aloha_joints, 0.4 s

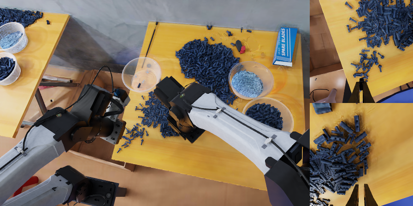R joints 52 118 89 -60 -1 88, 235 12 41, 0 2 -100, -58 -81 -2, 10. L joints -19 60 37 -47 7 -6, 199 209 75, 27 -23 -94, -27 -95 15, 6. Camera 49 -3 720, 36 18 -92, 20 -97 -11
[-0.339, 1.051, 0.643, -0.821, 0.123, -0.106, 0.07, 0.916, 2.056, 1.548, -1.045, -0.015, 1.539, 0.11]

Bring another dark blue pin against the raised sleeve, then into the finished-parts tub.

[-0.339, 1.051, 0.643, -0.821, 0.123, -0.106, 0.03, 0.916, 2.083, 1.534, -1.045, -0.001, 1.539, 0.11]
